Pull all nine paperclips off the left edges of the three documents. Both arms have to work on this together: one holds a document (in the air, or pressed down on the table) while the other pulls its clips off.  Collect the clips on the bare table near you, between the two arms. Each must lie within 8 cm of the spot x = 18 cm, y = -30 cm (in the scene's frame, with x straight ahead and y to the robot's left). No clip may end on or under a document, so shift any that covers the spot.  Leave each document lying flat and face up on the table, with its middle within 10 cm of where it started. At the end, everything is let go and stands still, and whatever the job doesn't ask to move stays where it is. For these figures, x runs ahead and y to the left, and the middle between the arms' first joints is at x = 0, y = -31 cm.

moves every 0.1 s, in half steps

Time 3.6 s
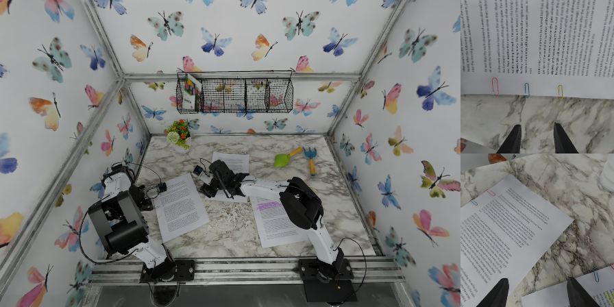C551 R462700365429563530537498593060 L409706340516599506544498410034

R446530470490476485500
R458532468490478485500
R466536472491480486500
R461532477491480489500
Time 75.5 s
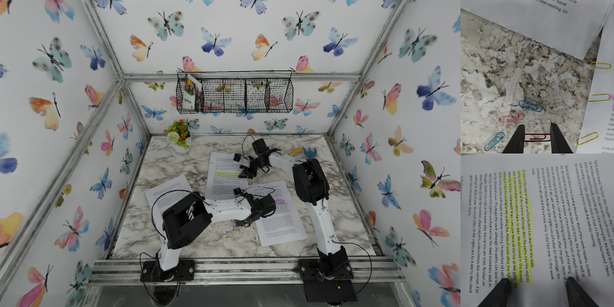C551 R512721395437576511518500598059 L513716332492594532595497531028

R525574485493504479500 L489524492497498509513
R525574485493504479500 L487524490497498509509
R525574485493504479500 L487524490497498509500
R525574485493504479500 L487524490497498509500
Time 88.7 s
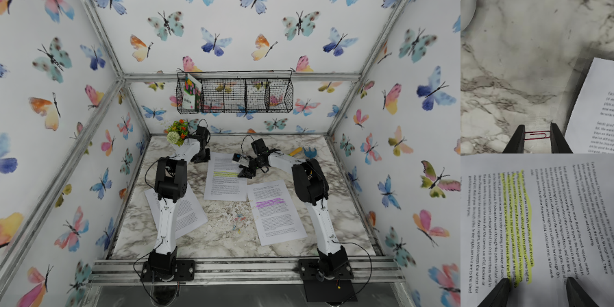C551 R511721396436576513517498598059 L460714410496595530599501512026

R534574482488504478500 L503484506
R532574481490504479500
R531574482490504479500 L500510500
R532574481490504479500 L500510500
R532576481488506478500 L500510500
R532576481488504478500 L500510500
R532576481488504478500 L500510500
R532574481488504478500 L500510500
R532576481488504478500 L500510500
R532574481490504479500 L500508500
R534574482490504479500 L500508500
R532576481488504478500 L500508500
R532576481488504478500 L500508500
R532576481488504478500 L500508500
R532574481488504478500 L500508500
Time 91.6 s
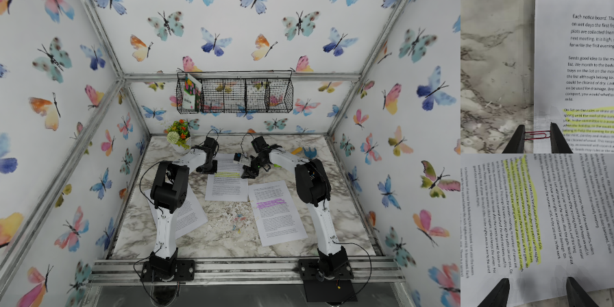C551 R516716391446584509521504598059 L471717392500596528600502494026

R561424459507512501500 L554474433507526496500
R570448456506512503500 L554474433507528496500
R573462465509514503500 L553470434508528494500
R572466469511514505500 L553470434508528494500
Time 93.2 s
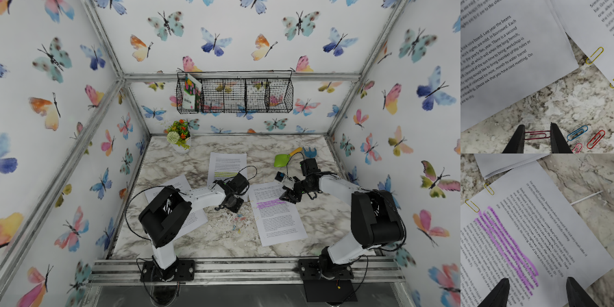C551 R562710357451585521543502590059 L503715344515596525582502443026

R542502462509502505500 L545482427503520494500
R528522471507502507500 L544484426503520494500
R508518486507500507500 L542486427501520496500
R500500500510498507500 L536486434501518496500
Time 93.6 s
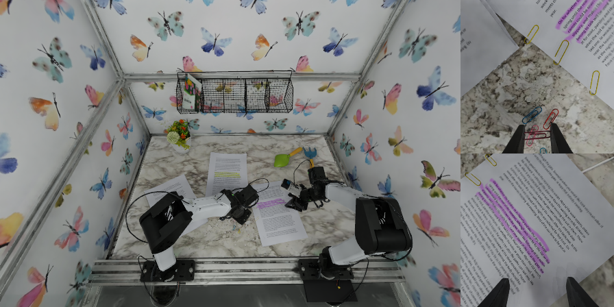C551 R567715351452585521545504589059 L511715332519596522574501432026

R497484514511498505500 L525486451503512497500
R496482513511498505500 L515494464503508497500
R496484510509498505500 L509502473503504497500
R496484510509500505500 L507506476503504497500
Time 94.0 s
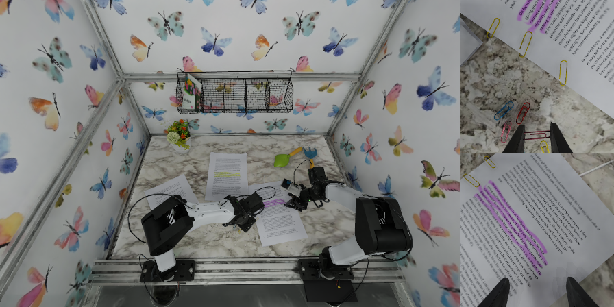C551 R567715351451584522545502589059 L515716326521595521569500428026

R497486509507500504500 L505506483
R499488504506500503500 L500508492
R500490503 L497512497
R500494500 L493518499
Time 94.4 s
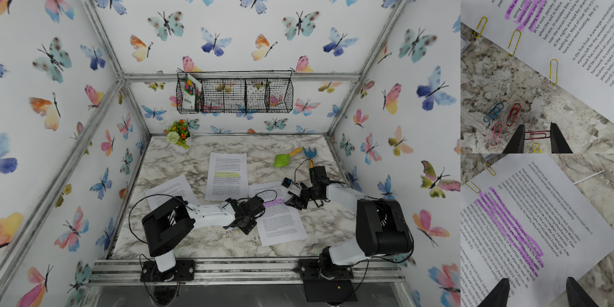C551 R566713352450583525545500590059 L517717325523595521568499427026

L493522499
L493522499
L493518499
L493510499
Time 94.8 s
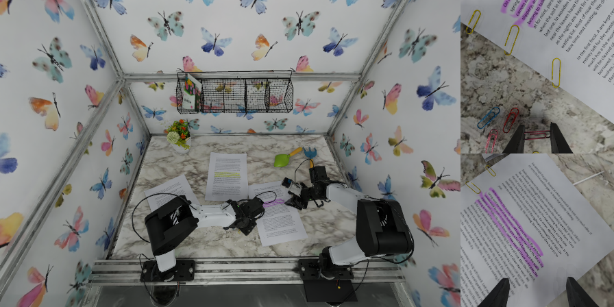C551 R566713353449583525545500590059 L517720325523595521569499427026

L493506499
L491502497501500501514
L491500497501500501513
L490500496501500501509
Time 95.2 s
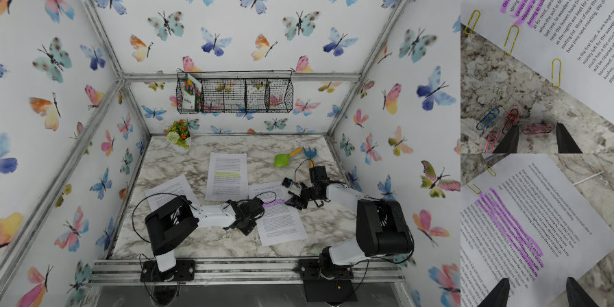C551 R566713353449583525545500590059 L516720325523595521569499427039

L491498497
L493498499
L496496499
L496496499
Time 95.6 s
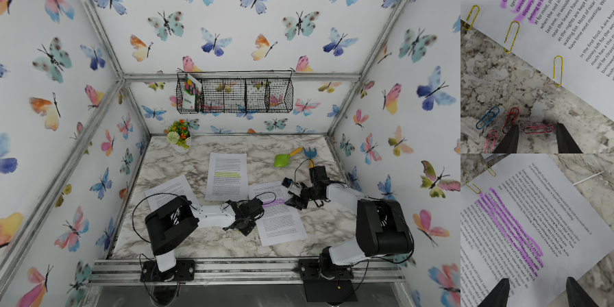C551 R566713353449583525545500590059 L516721324522595521569500427039

L496494499
L500494500
L501492501
L501492501
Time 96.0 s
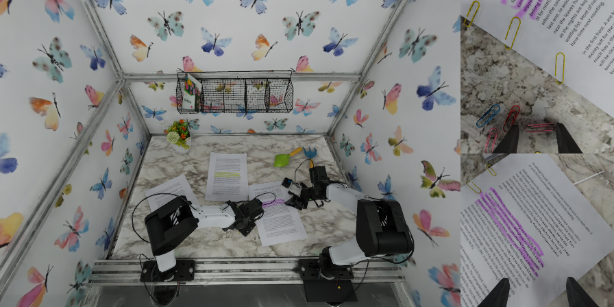C551 R566713352449583525545500590059 L515721324522595521569500427039

L501492501
L501496501
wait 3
L501482501
L506462503
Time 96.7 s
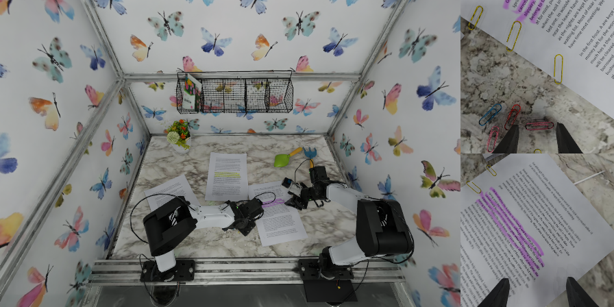C551 R566713352449583525545500590059 L515720324522595522569500427039

L520452514
L540446525
L544462529500500500496
L536486523497500506495
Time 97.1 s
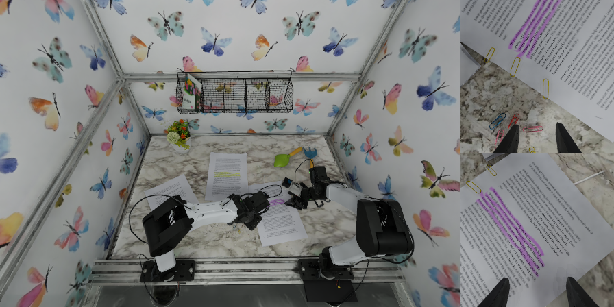C551 R566713352449583525545500590059 L523710328527593524569499427036

L522510515496502510500
L512518511495502511500
L512512511496502507500
L513508512497502506500
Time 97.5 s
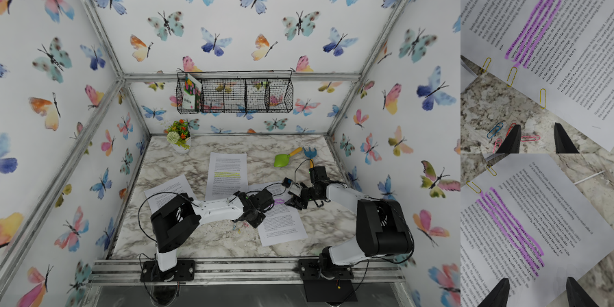C551 R566713352449583525545500590059 L526711330525594523568500427035

L514506514
L514508514497500506500
L514508514
L510510513
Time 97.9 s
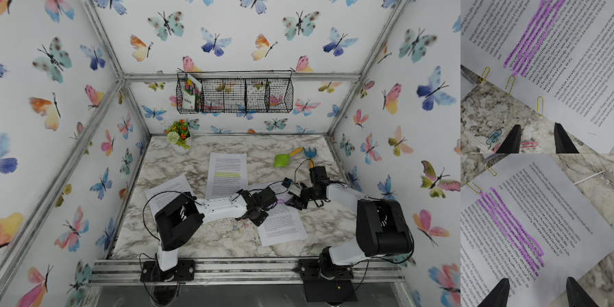C551 R566713352449583525545500590059 L528710331525594523568500427035

L504512510
L502512507
L499512507
L499510507
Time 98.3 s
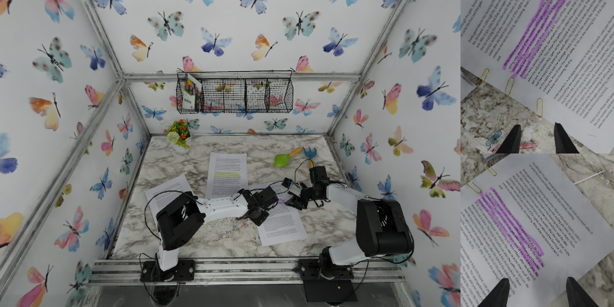C551 R566713352449583525545500590059 L529710331524594523568500427035

L500510508
L502510507
L500510506
L497506503
